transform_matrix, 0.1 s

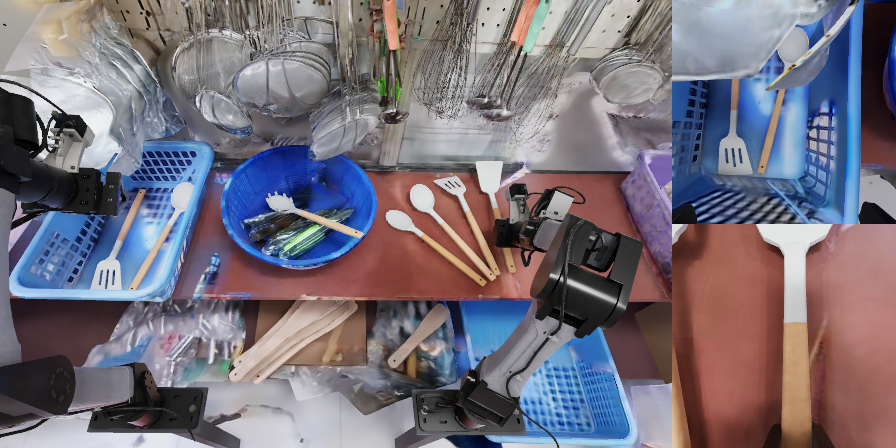R 413 -467 18, 62 1 -79, 1 -100 0, 17. L 276 359 306, 48 2 -87, 0 -100 -3, 92. Camera -119 -38 825, 56 -1 -83, 1 -100 2
right matrix: 0.786 0.015 0.618 0.413 0.012 -1.000 0.008 -0.467 0.618 0.001 -0.786 0.018; gripper: 0.017
left matrix: 0.875 0.004 0.484 0.276 -0.009 -1.000 0.025 0.359 0.484 -0.026 -0.875 0.306; gripper: 0.092

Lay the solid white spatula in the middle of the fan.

right matrix: 0.786 0.008 0.618 0.413 0.007 -1.000 0.004 -0.467 0.618 0.001 -0.786 0.018; gripper: 0.036
left matrix: 0.875 0.004 0.484 0.276 -0.009 -1.000 0.024 0.359 0.484 -0.026 -0.875 0.306
